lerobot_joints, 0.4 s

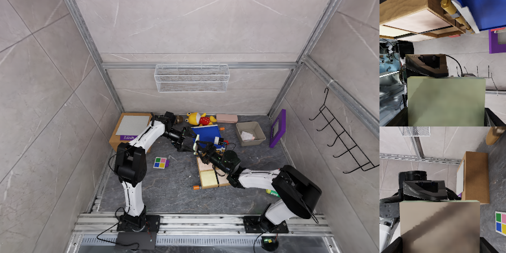R joints 44 90 33 59 -6 86, 311 18 221, 64 77 1, 7 -4 -100, 76. L joints -18 112 95 -66 70 -92, 324 35 226, -25 -90 -35, 95 -30 9, 76. Camera -122 54 892, 65 1 -76, 1 -100 0
{"right_j1.pos": 43.5, "right_j2.pos": 90.5, "right_j3.pos": 32.8, "right_j4.pos": 58.6, "right_j5.pos": -6.3, "right_j6.pos": 85.6, "right_grip.pos": 81, "left_j1.pos": -17.9, "left_j2.pos": 112.4, "left_j3.pos": 94.8, "left_j4.pos": -65.6, "left_j5.pos": 69.6, "left_j6.pos": -91.9, "left_grip.pos": 82}

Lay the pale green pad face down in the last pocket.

{"right_j1.pos": 43.5, "right_j2.pos": 90.3, "right_j3.pos": 32.8, "right_j4.pos": 58.5, "right_j5.pos": -6.3, "right_j6.pos": 85.5, "right_grip.pos": 38, "left_j1.pos": -17.0, "left_j2.pos": 112.9, "left_j3.pos": 96.4, "left_j4.pos": -69.2, "left_j5.pos": 69.2, "left_j6.pos": -89.1, "left_grip.pos": 100}
